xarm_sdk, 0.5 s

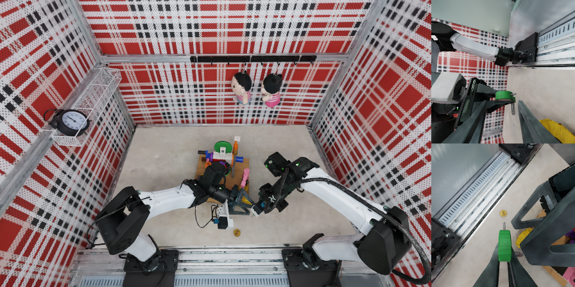R 139 -110 173, -26 49 -83, 80 60 10, 12. L 132 -66 198, -40 -88 -25, -7 30 -95, 52. Camera -126 56 880, 64 0 -77, -1 -100 0
right.set_servo_cartesian([138.6, -110.1, 173.1, 172.9, -32.8, 130.8])
right.set_gripper_position(110)
left.set_servo_cartesian([131.5, -66.1, 198.1, -104.7, -10.7, 158.4])
left.set_gripper_position(471)

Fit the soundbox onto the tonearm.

right.set_servo_cartesian([138.7, -110.1, 173.0, 172.9, -32.8, 130.8])
right.set_gripper_position(0)
left.set_servo_cartesian([131.5, -85.6, 190.0, -105.2, -12.1, 160.1])
left.set_gripper_position(469)
